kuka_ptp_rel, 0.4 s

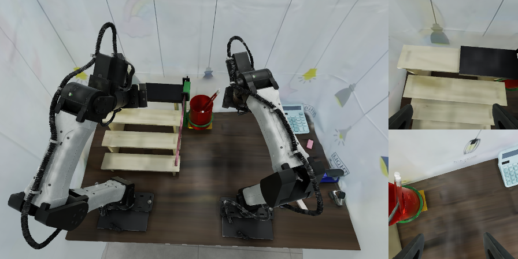R joints 18 80 89 -75 15 26, 302 -177 264, 46 -12 -88, -20 -98 4, 70. L joints -19 64 88 -73 -16 -17, 258 192 343, 70 6 -71, 8 -100 -1, 93. Camera -166 -42 855, 51 3 -86, 6 -100 0

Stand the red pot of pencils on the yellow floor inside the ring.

R: PTP_REL {A1 -0.02, A2 0.25, A3 0.30, A4 -0.32, A5 -0.34, A6 0.19}
R: GRIP(70.3)
L: GRIP(94.0)
